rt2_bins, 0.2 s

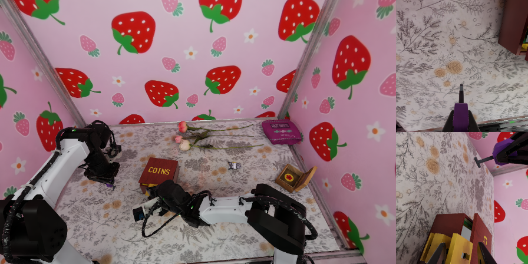R 261 137 121, 52 72 -46, 57 11 81, 35. L 302 282 160, -2 0 -100, -23 -97 0, 12. Camera -75 -23 810, 68 -5 -73, -7 -100 0

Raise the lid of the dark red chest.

0 140 126 151 141 147 118 160 128 128 128 128 128 128 255
